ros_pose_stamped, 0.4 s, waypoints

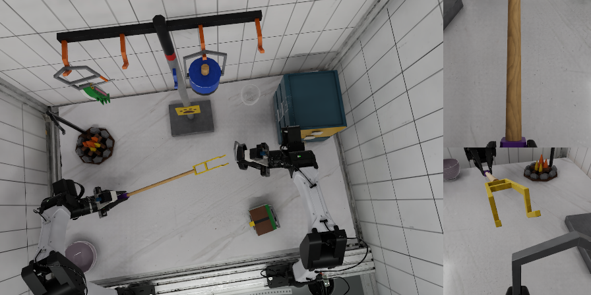R 411 -160 202, 12 93 -34, 99 -14 -4, 5. L 360 265 97, 15 -87 -48, -99 -16 -1, 20. Camera 283 -74 1164, 19 -3 -98, -14 -99 0
right_pose: {position: {x: 0.4115, y: -0.1595, z: 0.2015}, orientation: {x: -0.626, y: -0.528, z: -0.422, w: 0.389}}
right_gripper: {position: 0.0045}
left_pose: {position: {x: 0.3602, y: 0.2651, z: 0.0968}, orientation: {x: 0.653, y: -0.559, z: 0.393, w: 0.327}}
left_gripper: {position: 0.0199}

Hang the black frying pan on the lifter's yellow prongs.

right_pose: {position: {x: 0.4087, y: -0.1595, z: 0.2128}, orientation: {x: -0.615, y: -0.527, z: -0.437, w: 0.390}}
right_gripper: {position: 0.0000}
left_pose: {position: {x: 0.3571, y: 0.2636, z: 0.0974}, orientation: {x: 0.656, y: -0.551, z: 0.387, w: 0.340}}
left_gripper: {position: 0.0091}
